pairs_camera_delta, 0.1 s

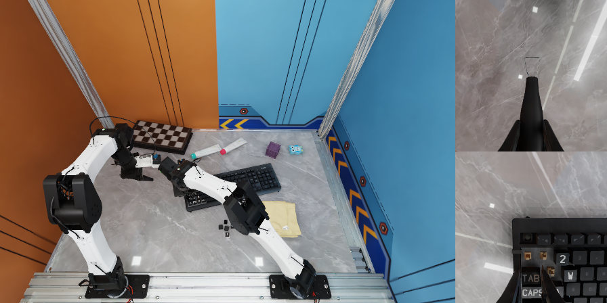R -172 166 956, -7 34 94, 97 -20 14, 23. L -356 101 899, 12 60 79, 23 75 -61, 23. Camera 885, 0 -64 -77

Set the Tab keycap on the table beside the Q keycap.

R: position x=+0 y=-8 z=-10 rotation rx=+0.4 ry=-0.4 rz=+0.4 grip=-6 | L: position x=+0 y=+0 z=+0 grip=-23
